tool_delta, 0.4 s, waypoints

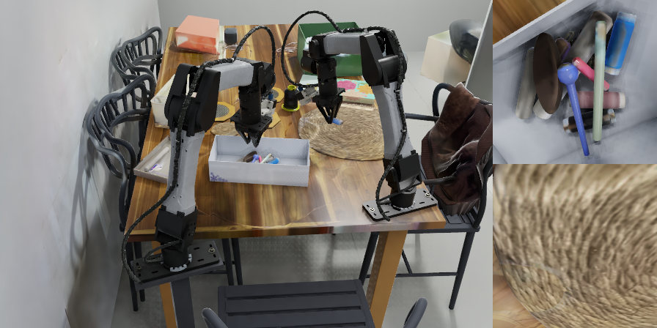R 261 783 1294, 16 98 -14, 60 1 80, 16. L 11 758 1132, 4 99 16, 83 6 -56, 25. Camera 873, 0 60 80, 100 1 0

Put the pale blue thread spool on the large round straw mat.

R503519505497501499495 L512513497501504499499
